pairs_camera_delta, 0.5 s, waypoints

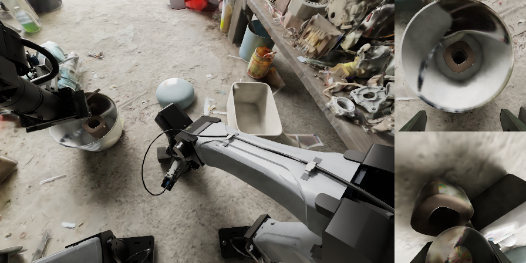R -43 75 531, -17 25 95, -87 -49 -3, 54. L -325 -39 417, -18 14 97, 93 -29 21, 80. Camera 557, 4 -49 -87

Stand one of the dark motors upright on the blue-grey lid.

R: position x=+3 y=-34 z=-52 rotation rx=+0.4 ry=+0.0 rz=+1.2 grip=-41 | L: position x=+0 y=+0 z=+0 rotation rx=+0.6 ry=+0.3 rz=+0.0 grip=+1
